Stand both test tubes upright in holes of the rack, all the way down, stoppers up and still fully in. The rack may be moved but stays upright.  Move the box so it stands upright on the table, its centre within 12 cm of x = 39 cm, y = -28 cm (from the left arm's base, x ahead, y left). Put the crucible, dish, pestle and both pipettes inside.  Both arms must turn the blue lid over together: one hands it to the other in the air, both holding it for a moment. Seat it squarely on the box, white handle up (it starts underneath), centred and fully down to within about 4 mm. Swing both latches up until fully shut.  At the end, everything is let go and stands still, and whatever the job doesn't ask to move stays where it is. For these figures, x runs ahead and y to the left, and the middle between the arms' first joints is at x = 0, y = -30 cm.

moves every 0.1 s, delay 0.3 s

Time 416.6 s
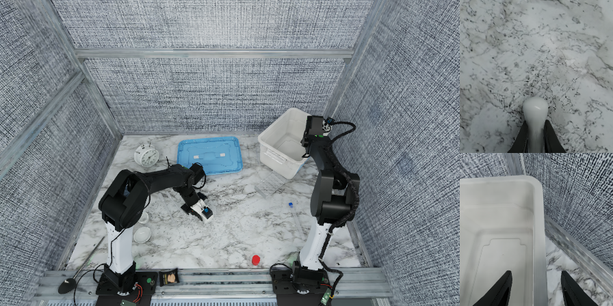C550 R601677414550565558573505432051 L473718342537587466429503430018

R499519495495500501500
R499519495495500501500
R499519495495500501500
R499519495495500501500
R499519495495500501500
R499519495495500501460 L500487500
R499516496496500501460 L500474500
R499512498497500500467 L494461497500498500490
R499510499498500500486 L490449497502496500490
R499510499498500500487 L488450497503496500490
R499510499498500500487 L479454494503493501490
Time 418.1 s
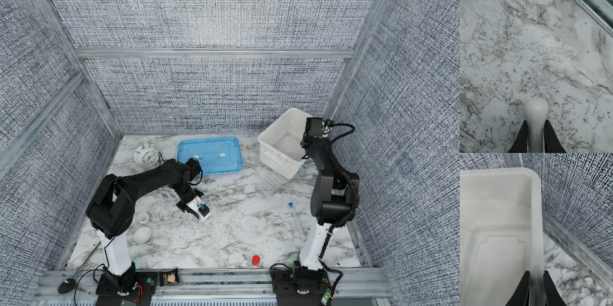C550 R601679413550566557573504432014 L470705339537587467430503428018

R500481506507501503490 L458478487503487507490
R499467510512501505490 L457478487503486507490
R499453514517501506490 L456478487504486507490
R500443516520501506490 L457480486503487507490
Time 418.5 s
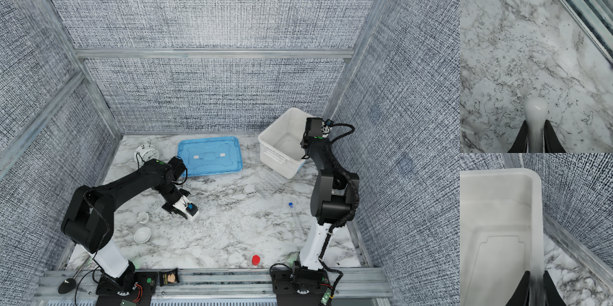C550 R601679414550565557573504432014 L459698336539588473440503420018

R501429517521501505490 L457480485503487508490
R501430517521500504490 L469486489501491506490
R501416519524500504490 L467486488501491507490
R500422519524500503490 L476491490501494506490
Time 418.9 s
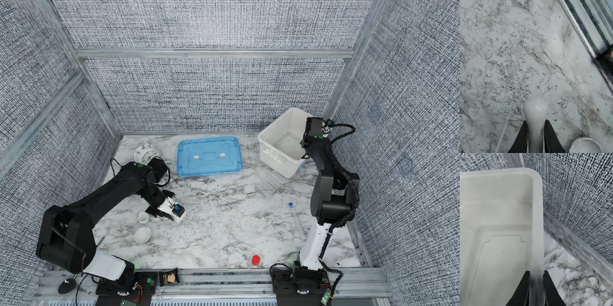C550 R601678414548566557572507431014 L448692332540590481450504413018

R500425518523500503490 L481493492501496505490
R500420518525501503490 L479491491502495505490
R500424517524501503490 L481493493501496504490
R500426517524501502490 L484493494502497504490
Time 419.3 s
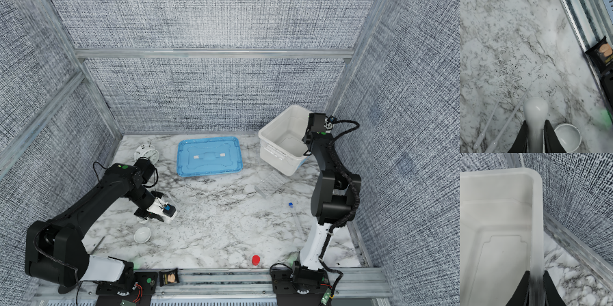C550 R601674414547567557572508431014 L441689330538591485458503409018

R493418515524497502490 L482492493502497505490
R492423514522497502490 L484493494502497504490
R493424514522497502490 L486494495502497504490
R495426514523498501490 L490495495502499504490
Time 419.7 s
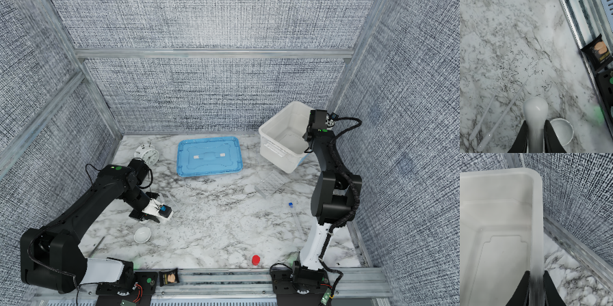C550 R601670415547566558572510431014 L438687329538592486461503408018

R496429514523498501490 L492497496501499504490
R488418512523495501490 L485494494502497504490
R488417512523495501490 L485494495502497504490
R489417513524495501490 L486494495502497504490
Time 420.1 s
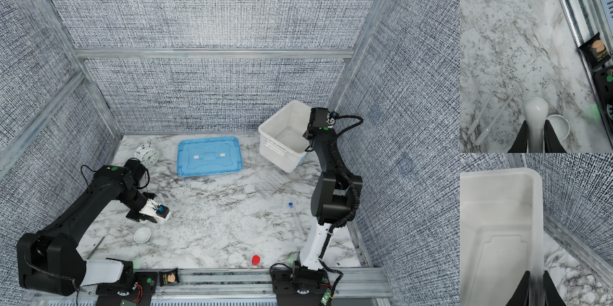C550 R601669414546567558572511431014 L436686328537592488463503407018

R492420513524496501490 L491496495501499504490
R493423512524497501490 L492497496501499503490
R494423512524497500490 L492497497501499503490
R494422513524498500490 L492497497501499503490
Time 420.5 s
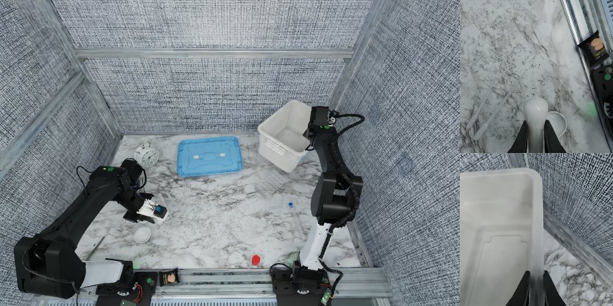C550 R600667414544568559573511432014 L434686327537592489465503407018

R494422513525498500490 L493497497501499503490
R494422513525498500490 L493497497501499503490
R495422513525498500490 L493497498502499503490
R494422513525498500490 L493497498502499503490
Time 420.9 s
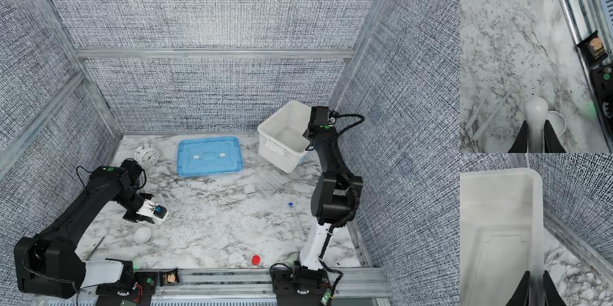C550 R599668414544568558573511433014 L434686327537592488464503407018

R494422513525498500490 L493497498502499503490
R494422513525498500490 L493497498502499503490
R495422513525498500490 L493497498501499503490
R500500500500500500490 L500500500500500500490
R500500500 L500500500
hold
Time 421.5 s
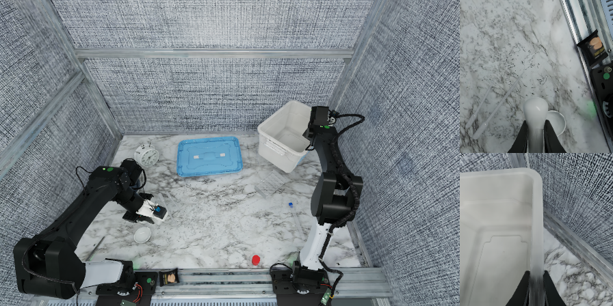C550 R599667414543568559573511433014 L433685327536593489465503407018

R500493503
R500485507507500500490
R501481509509500499490
R501480510509500499490
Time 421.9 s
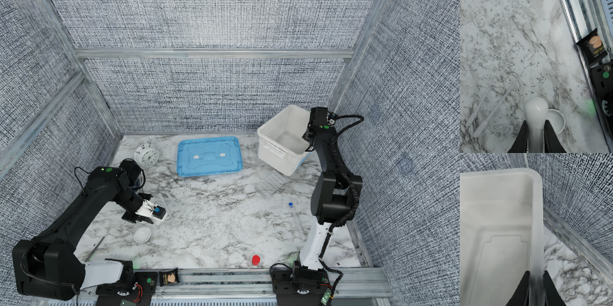C550 R599671412543572554573507432014 L433685327536593489464503407018

R501477511510500499490
R501475512511500499490
R501475512511500499490
R501475512511500499490
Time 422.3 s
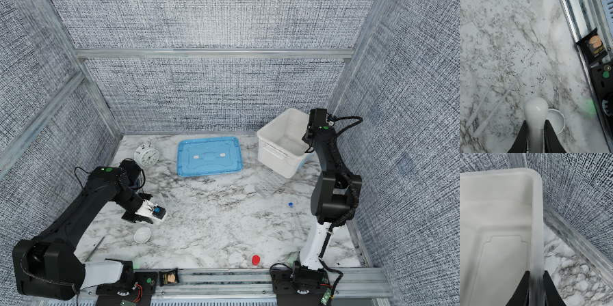C550 R599673411543574553573506432014 L433685327536593489464503407018

R501475512511500499490
R501475512511500499490 L494497497501499502490
R501476511510500499490 L481492490502498505490
R501477510509500499490 L475490486502498506490
R500480507508500500490 L479491488503500506490
R500481506507500500490 L488495491502502505490
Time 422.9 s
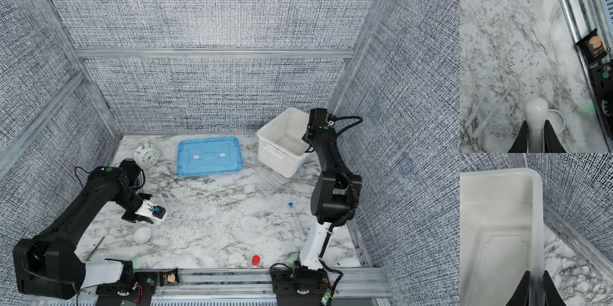C550 R599672412543573554573507432014 L432685327536593489465502406018

R500482505507500500490 L493498495501503504490
R500482505506500500490 L494499498501502504490
R500482505506500500490 L495499498501501504490
R500482504506500500490 L495499499501501504490
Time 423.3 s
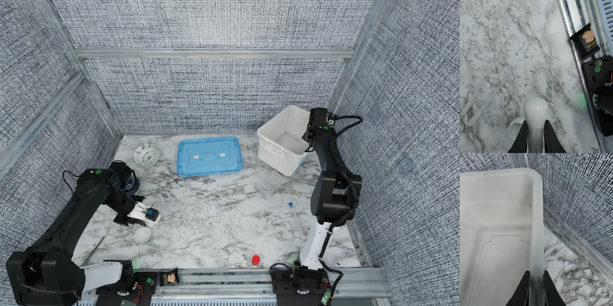C550 R599671413543571555574508433014 L428683324535593491467503406018

R500482504506500500490 L495499499501500503490
R500482504506500500490 L495499499501500503490
R500483504506500500490 L495499499501500503490
R500482504506500500490 L496499499501501503490
R500483504506500500490 L496499499501501503490
R500483504506500500490 L496499500501501503490
R500483504505500500490 L497498500502501503490
R499484504505500500490 L497498500502500503490
